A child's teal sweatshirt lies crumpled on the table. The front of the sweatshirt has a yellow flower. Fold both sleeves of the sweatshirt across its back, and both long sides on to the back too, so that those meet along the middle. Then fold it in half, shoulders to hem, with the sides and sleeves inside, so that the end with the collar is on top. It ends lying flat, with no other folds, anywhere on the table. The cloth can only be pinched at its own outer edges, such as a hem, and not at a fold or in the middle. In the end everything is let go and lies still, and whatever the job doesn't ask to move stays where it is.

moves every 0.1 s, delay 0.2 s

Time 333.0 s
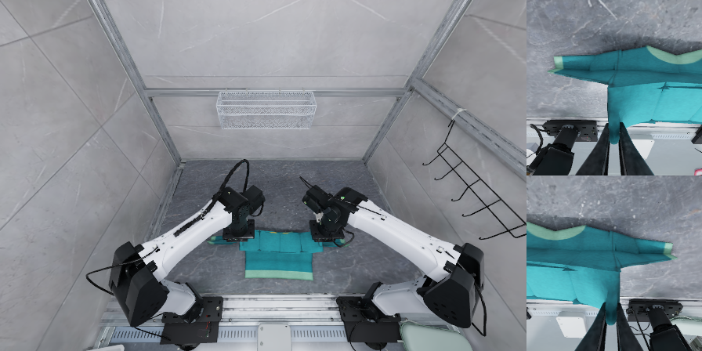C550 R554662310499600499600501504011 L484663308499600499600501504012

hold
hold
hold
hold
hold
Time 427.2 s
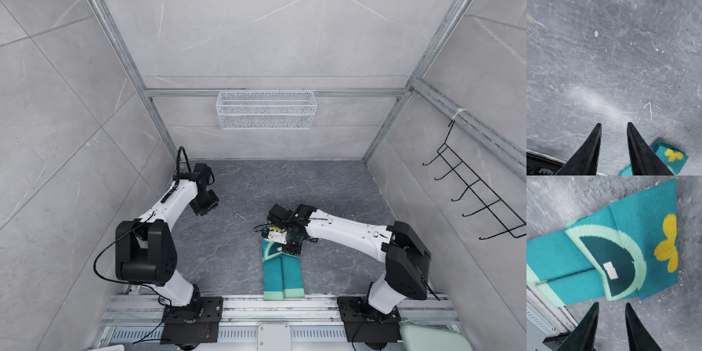C550 R528681309498600501525500597033 L447674345499599513578493562033

R503501494498498498500
R503501496
R502501497
R501501499
hold
hold
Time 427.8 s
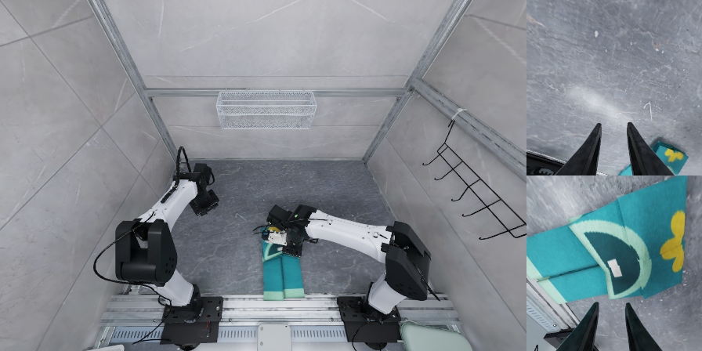C550 R529681308500600499523501597033 L447674345499599513578493562033

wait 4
R500503499500499500500
R500506499500498500500
R499509498500496500500
R500511498500496500500
R500513498500495500500
R500512498501495500500
R499512499501497500500
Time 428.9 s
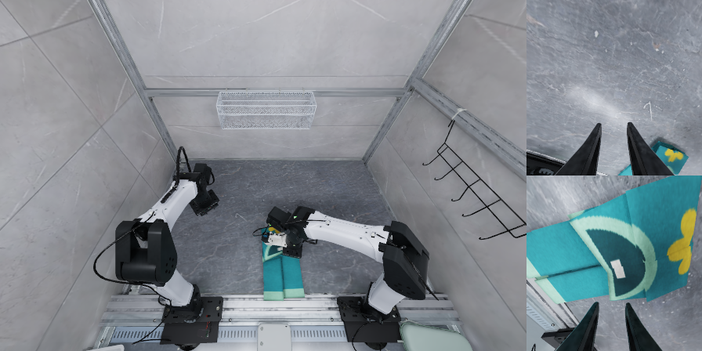C550 R529683307501600498520502598033 L447674345499599513578493562033

R499512500
R500512501
R501513501
R501512501
R501512501
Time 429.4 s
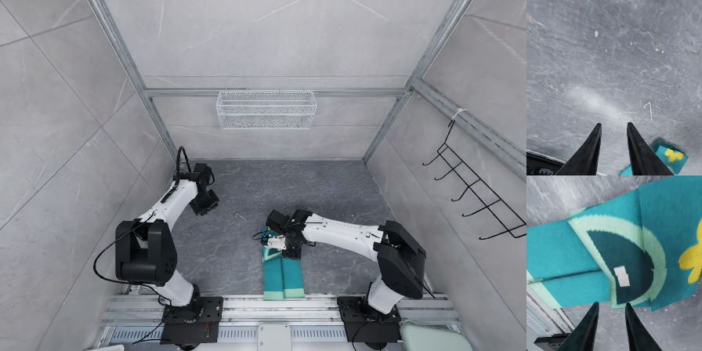C550 R529687307501600498517501598033 L447674345499599513578493562033

R501512501
R501513501
R501513501
R501513501
R501513501
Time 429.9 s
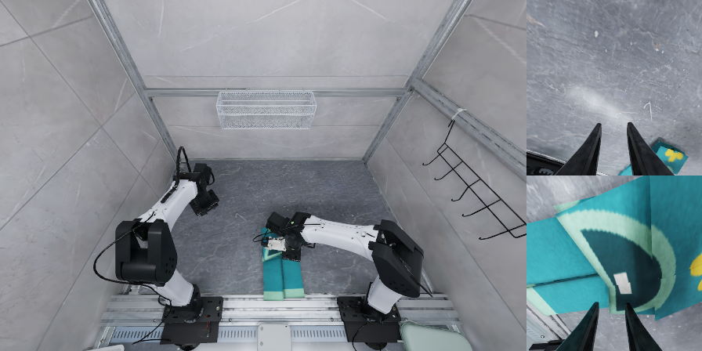C550 R529690306501600498517502598033 L447674345499599513578493562033

R501515501
R500500500
R500500500500500500500
hold
hold
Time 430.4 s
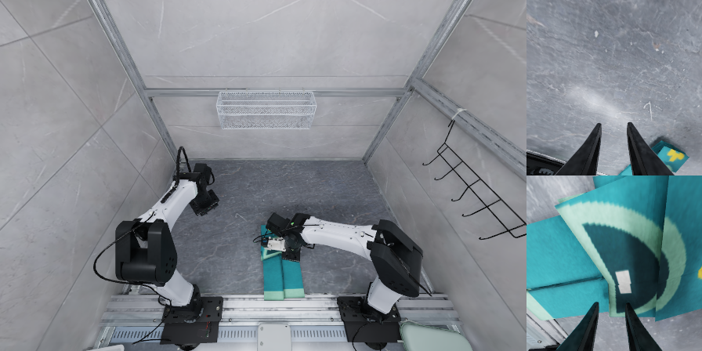C550 R529691307500600499517501599033 L447674345499599513578493562033

R499502501500500500466
R499503501500500500466
R499503501500500500486
R499502501501500501489
R499501501501500501489
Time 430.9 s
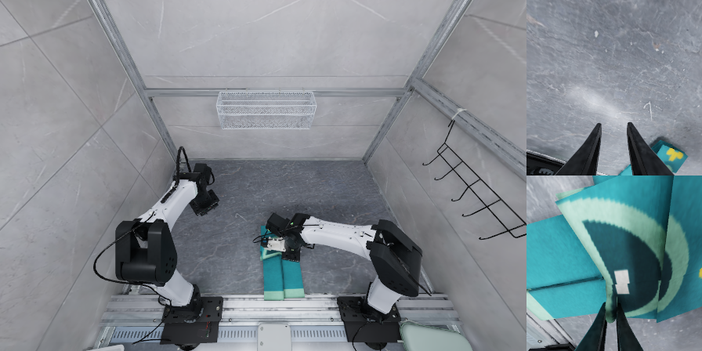C550 R529692307501600499517501599011 L447674345499599513578493562033

R500502501500500500489
hold
hold
R500498515500502500490
R501495530500503500490
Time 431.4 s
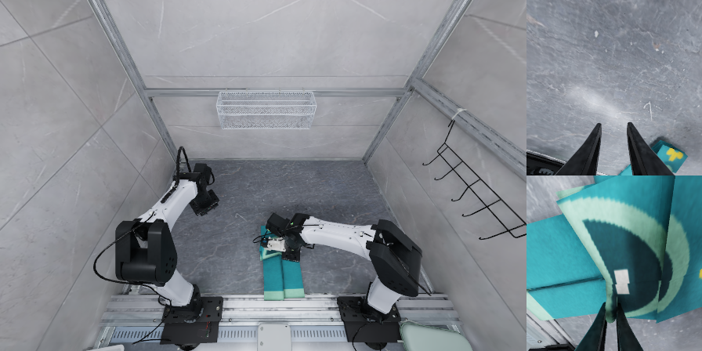C550 R529692307501600499517501599011 L447674345499599513578493562033

R499493536501504500490
R500493546502503500490
R502494547
R502494543
R504494543
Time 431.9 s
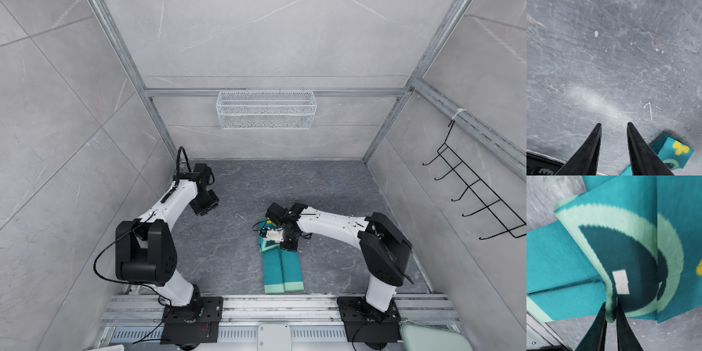C550 R527691319499600498520503598011 L447674345499599513578493562033

R505494544
R505494541
R506480537
R507466532
R506450529
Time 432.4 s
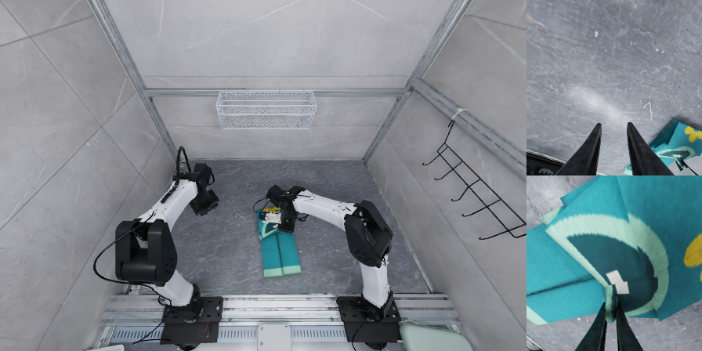C550 R526691334498600498521502598011 L447674345499599513578493562033

R509443526
R513442518504500495490
R516443512507500494490
R517443508511501493490
R515438512515501494490
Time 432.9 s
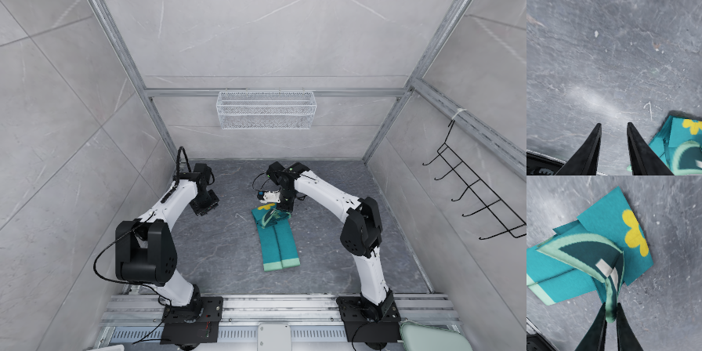C550 R524670348496600506520495598011 L447674345499599513578493562033

R513436504516501497490
R511434493516501500490
R510452489511501500490
R509460492509501501490
R509470498508503501490
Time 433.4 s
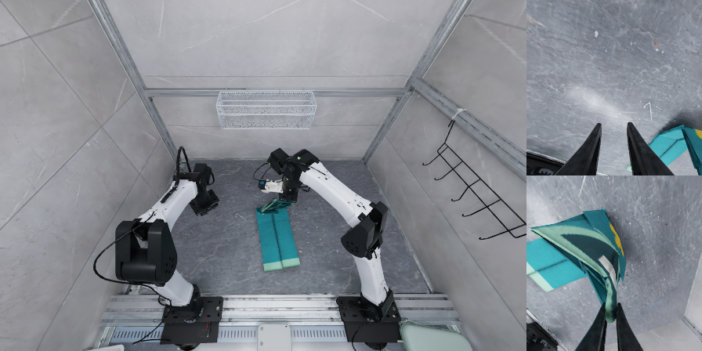C550 R526653349499598519518482597011 L447674345499599513578493562033

R508477500506503501490
R507479500506503501490
R507479500506503502490
R505480500505503502490
R503484500504502502490
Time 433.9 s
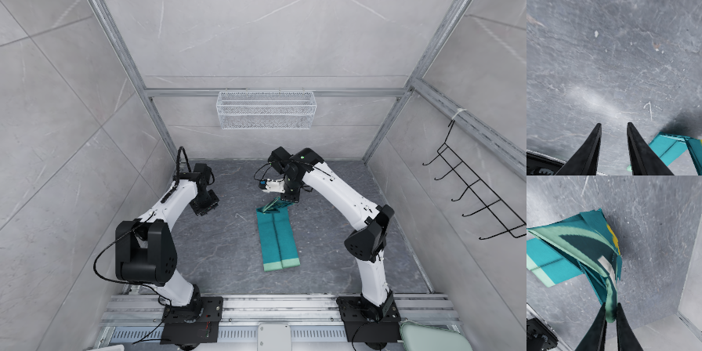C550 R527650349499598521518479596011 L447674345499599513578493562033

R502492500
hold
R499503501
R499503500
R499503500
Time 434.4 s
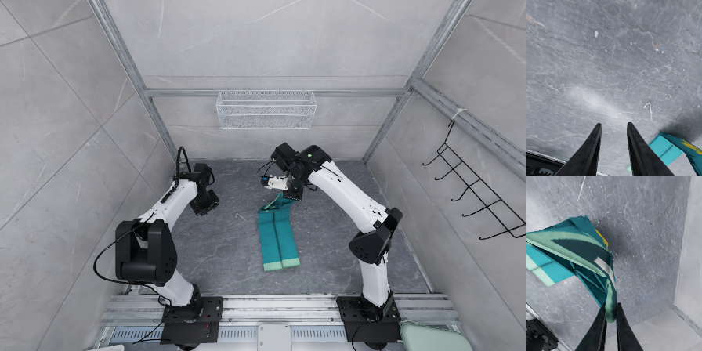C550 R528644349498597526521475595011 L447674345499599513578493562033

R499503501
R499503501
R499503500
R499503501
R499503501
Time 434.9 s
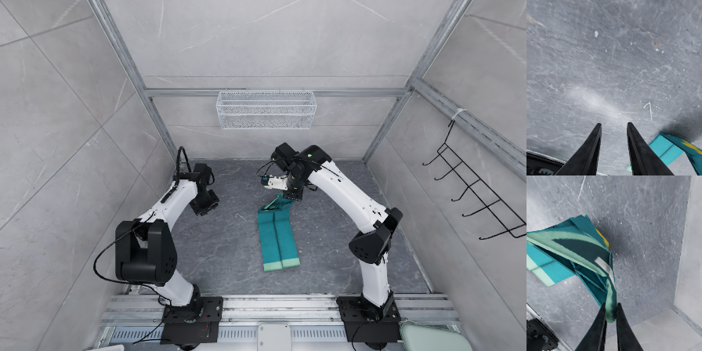C550 R528644349498597526521475595011 L447674345499599513578493562033

R499503500
R499503500
R499503500
R499503500
R499503500
R499503500
R499502500
R499502500 L513504493501502495466
R499502501 L527508487502505489466
R499502501 L530509484502505488488
R499502501 L537505483504507485500
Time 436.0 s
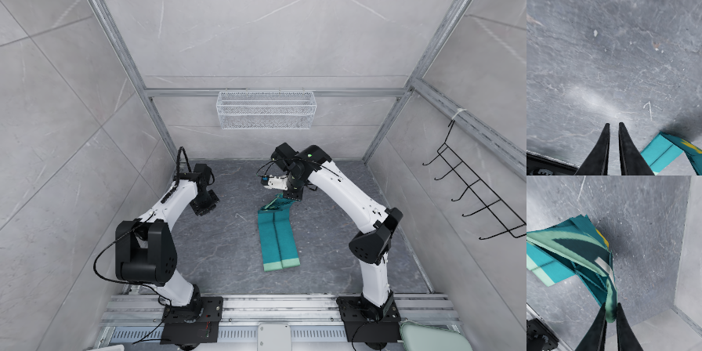C550 R528644349498597526521475595011 L448675344500599513578492562006

L541503486507507483500
L537503487507506484500
L539504487507506484500
L542504488507507483500
L538503489507506485500
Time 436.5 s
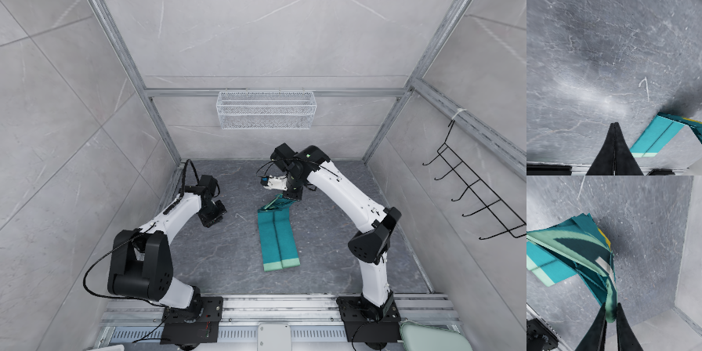C550 R528645349498597525521476595011 L461680335518597514581477555000

L540503489508507483500
L541502489509507482500
L537501490508506484500
L540501490509506483500
L542501491510506482500
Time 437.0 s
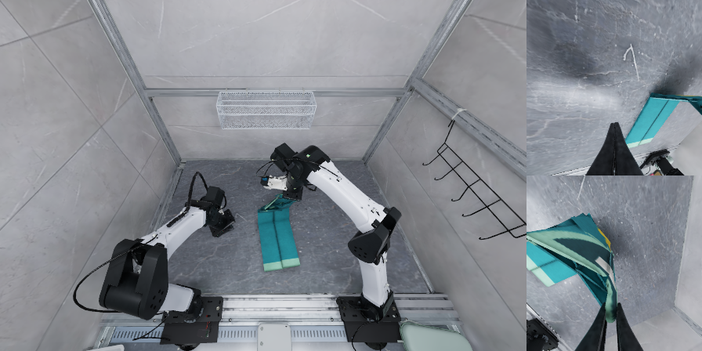C550 R528645349498597525521476595011 L473685328534593515580463547000

L538500491509506483500
L539499492510506482500
L539497494511505482500
L539497493511505483500
L529493498509504486500
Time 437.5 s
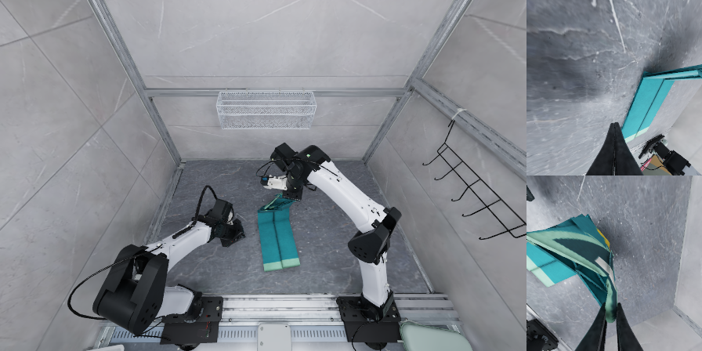C550 R528645349498597525521475595011 L486690321551584517576446537000

L526490503509503487500
L523491503509502487500
L523494498507503488500
L520495497506503490500
L518493500506502490500
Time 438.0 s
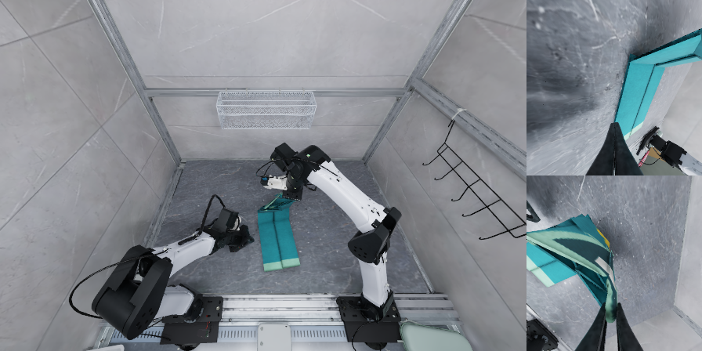C550 R528645349498597525521475595011 L494691318560578520571437531000

L517494500506502491500
L515496498504502492500
L515497497504503493500
L515497497504503493500
L512497498503502494500
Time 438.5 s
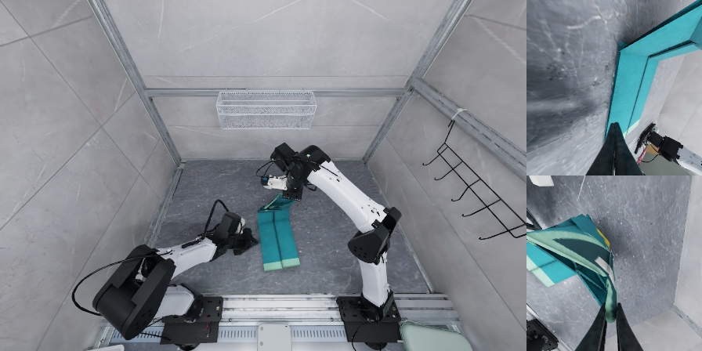C550 R528645349498597525521475595011 L498691317565573522567431528000

L509496499503502494500
L506495501503501495500
L505496500502502496500
L505496499502502496500
L505496499502502496500
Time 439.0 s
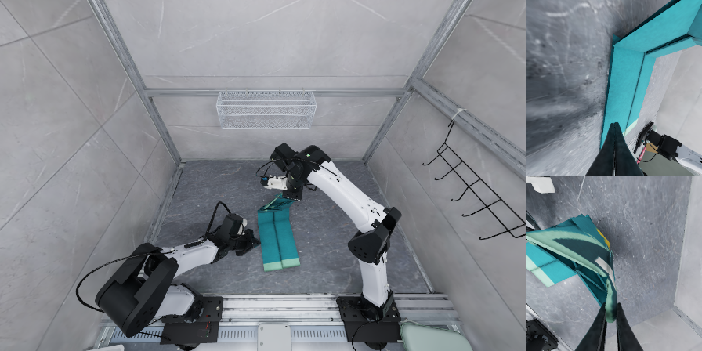C550 R528645349498597525521475595011 L500691316567570523565429526000

L504497499502501497500
L503498500
L502498500
hold
hold
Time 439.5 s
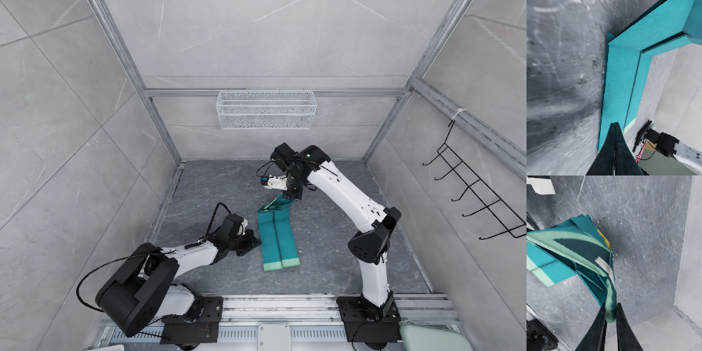C550 R528645349498597525521475595011 L501690316570568523564427524000

L500503499
L499506500
L499509500
L500510500
L500510501
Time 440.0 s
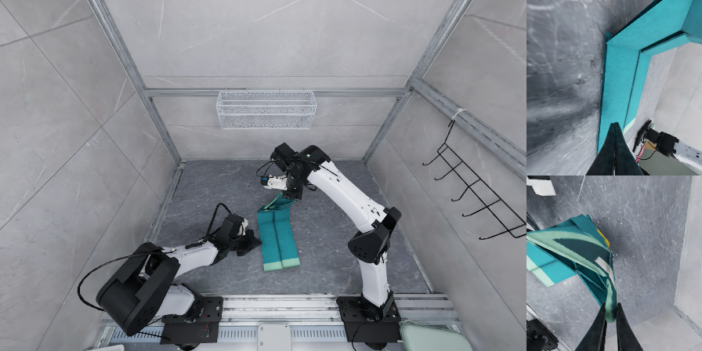C550 R528645349498597525521475595011 L502691316570568523563426524000

L500508502
L500508502
L500508502
L500508502
L500508502
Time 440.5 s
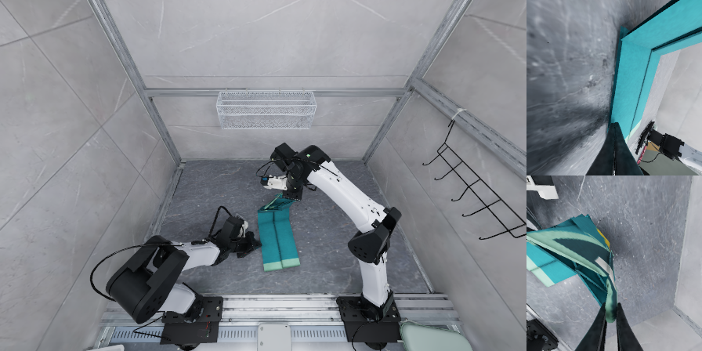C550 R528645349498597525521476595011 L501695316570568523564427524000

L500508503
L500508503
L500510502
L498511500
L496510498498499503500
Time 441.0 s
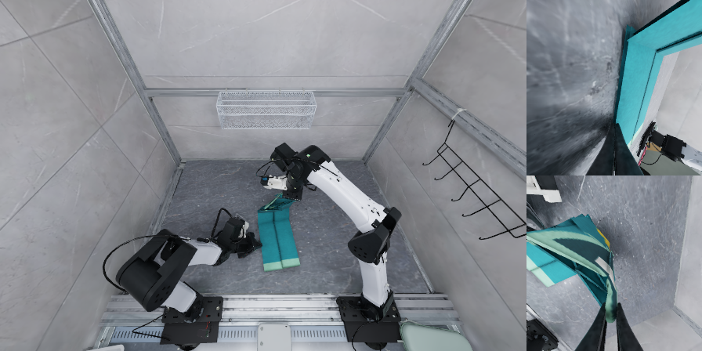C550 R528645349498597525521476595011 L502697316571566523562425523000

L500500500500500500500
L500500500
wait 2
R499504485496497500490
R497508470492493500490
R497508468491493500490
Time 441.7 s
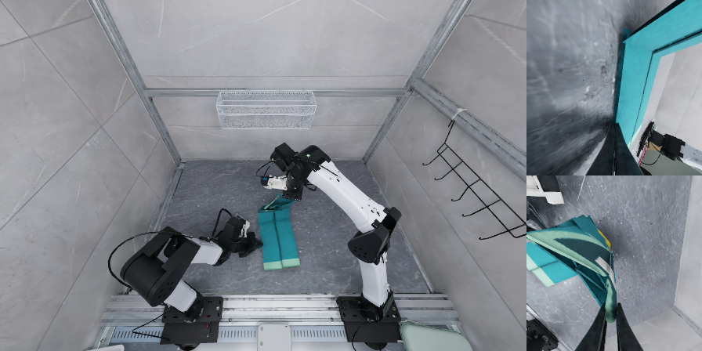C550 R528645349498597525521476595011 L503697317572565524561424521000

R496503462491492501490
R498499459492493503490
R501498463493494502490
R501502464493496502490
R501506468494498501490
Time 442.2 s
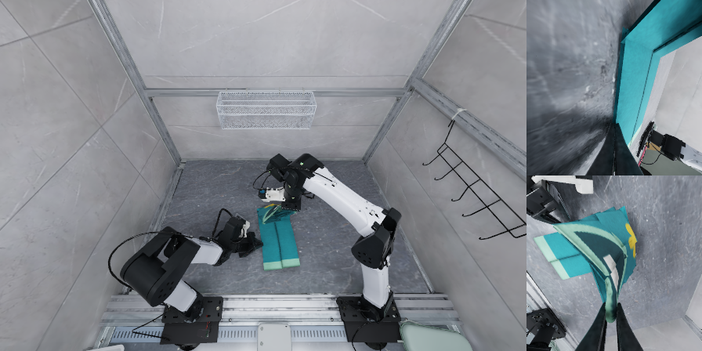C550 R526652336500599511512489599011 L503697317572565524561424521000

R503510467493499500490
R501504477496500501490
R500501481497502502490
R501500483498502502490
R503501481497502501490
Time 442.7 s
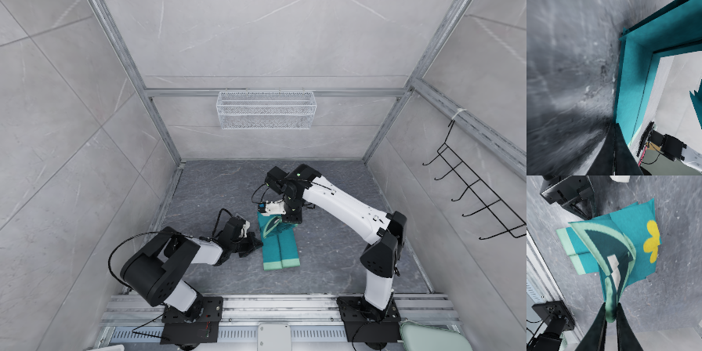C550 R526656327501600504508496600011 L503697317572565524561424521000

R503501482497501501490
R502500484498502502490
R503499485498502502490
R503499485
R502498485498501501490
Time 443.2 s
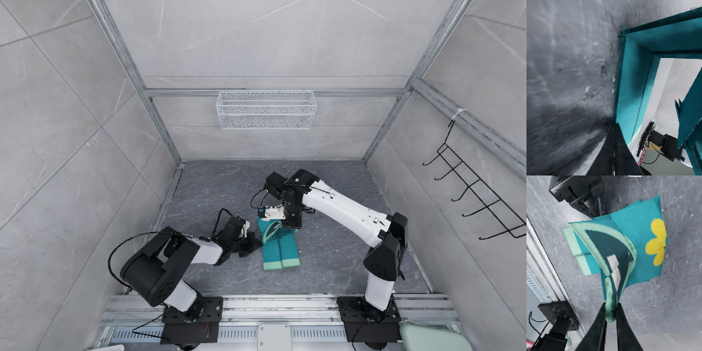C550 R526659323502600501509499600011 L503697317572565524561424522000

R502498486
R502497489
R503497492
R504497493
R504496493
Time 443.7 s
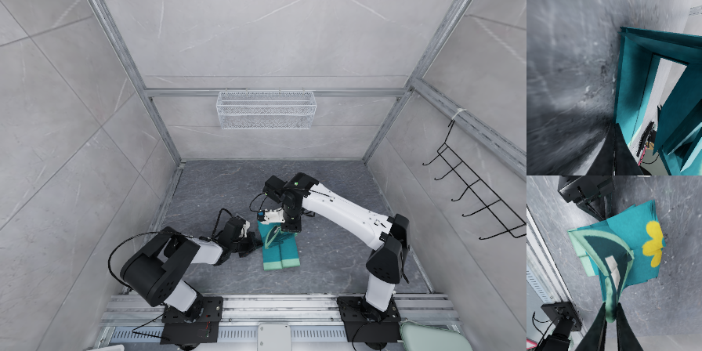C550 R526659320502600500509500600011 L503697317572565524561424522000

R503496494
R502496496
R501499498
R501501499
R501502499
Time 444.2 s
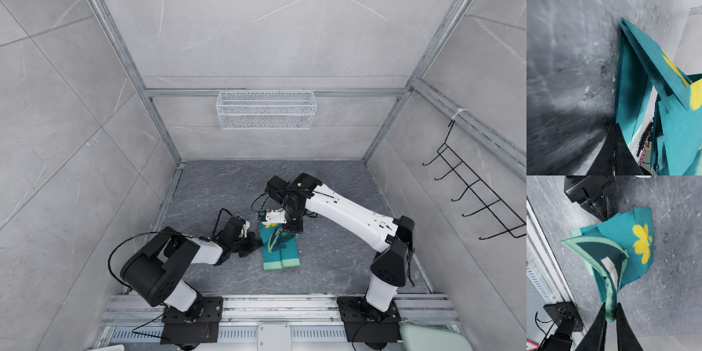C550 R527658319500600500510500600011 L503697317572565524561424522000

hold
hold
hold
hold
hold
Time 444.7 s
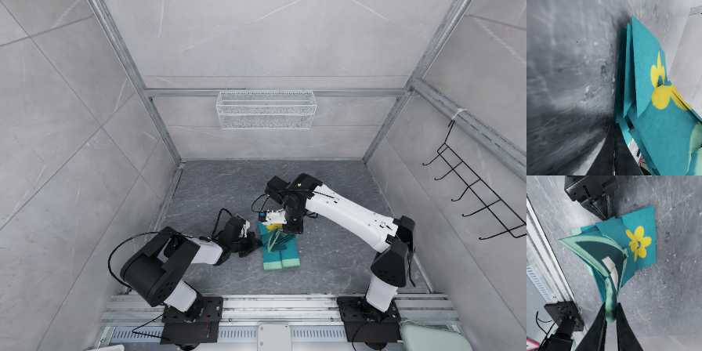C550 R527658319500600499510501600011 L503697317572565524561424522000

hold
hold
hold
hold
L490489498
L479479495501500501500
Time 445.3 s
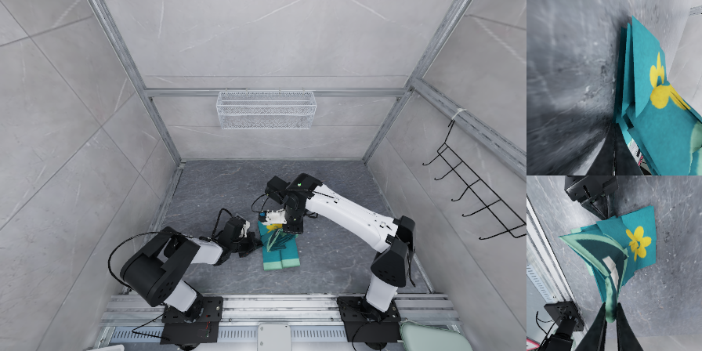C550 R527658319500600499510501600011 L503697317572565524561424522000

L475472494
R500508494 L468475496503502505500
R501516487 L464483493501504511500
R500519483 L464486495501505513500
R497517484502501503490 L464483498503505514500
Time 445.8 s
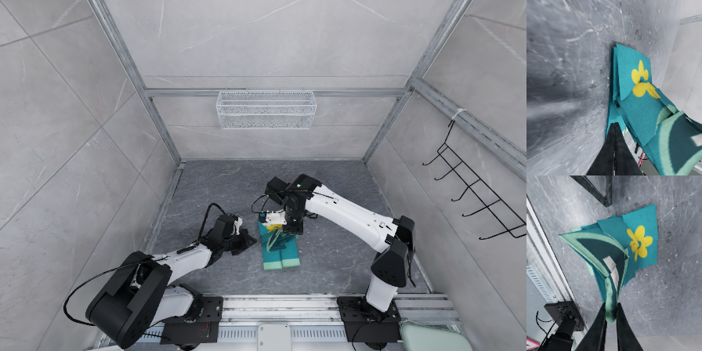C550 R528662316503600497509502600011 L493688317568568528565427521000

R495515487503501504490 L461484499504505516500
R495515489503502504490 L461486498504505516500
R494518490503502504490 L460484499504505516500
R494521491503502504490 L459483500504505516500
R494521492503502504490 L461483501505505516500
